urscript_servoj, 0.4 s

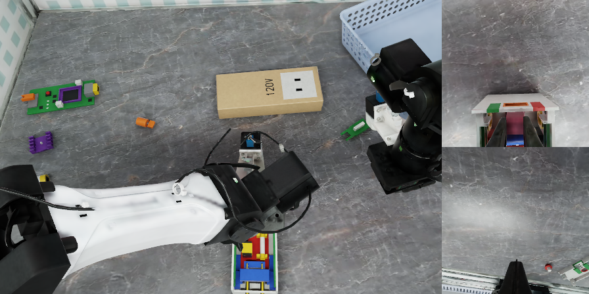R joints 24 94 71 -69 1 6, 257 -192 112, -3 -3 -100, 31 -95 2, 0. L joints -58 104 61 -30 -20 -53, 247 23 40, 42 -4 -91, -1 -100 4, 17. Camera -1 5 713, 47 11 -88, 6 -99 -9
servoj([0.4247, 1.6424, 1.2445, -1.2089, 0.0106, 0.0971]) # right
rq_move(255) # right
servoj([-1.0102, 1.8218, 1.0656, -0.5230, -0.3415, -0.9288]) # left
rq_move(207) # left

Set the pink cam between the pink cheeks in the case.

servoj([-1.0297, 1.8742, 1.1254, -0.6053, -0.3768, -0.9497]) # left
rq_move(225) # left
